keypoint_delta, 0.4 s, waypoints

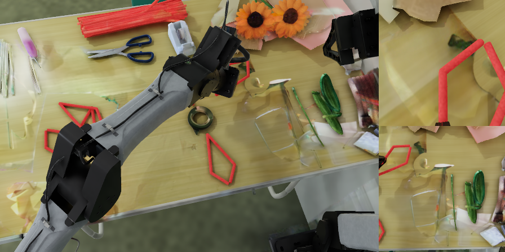R 286 394 358, -9 88 46, 98 -1 22, 92. L 102 639 466, 35 75 56, 91 -11 -41, 2. Camera 703, 3 89 46, 100 -3 0

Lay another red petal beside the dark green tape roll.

R500500500500500500500500500 L498531501487508497494506493
